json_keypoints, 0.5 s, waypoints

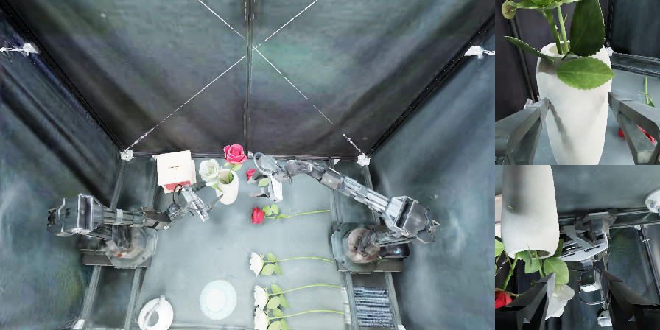R 148 -18 310, -12 82 -56, -99 -6 13, 44. L 177 115 211, 59 -81 -2, -81 -59 -1, 61. Camera -175 4 1149, 44 -1 -90, 2 -100 2
{"right": {"points": [162.5, -116.5, 376.7, 179.1, -16.2, 305.5, 116.2, -19.9, 314.0]}, "left": {"points": [106.3, 211.5, 213.0, 144.3, 90.7, 210.5, 209.7, 138.4, 211.6]}}

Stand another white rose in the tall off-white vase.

{"right": {"points": [42.8, -83.0, 266.7, 41.7, -37.6, 151.2, -19.8, -43.3, 167.1]}, "left": {"points": [106.2, 211.7, 212.3, 144.6, 91.1, 210.0, 209.9, 139.0, 211.6]}}
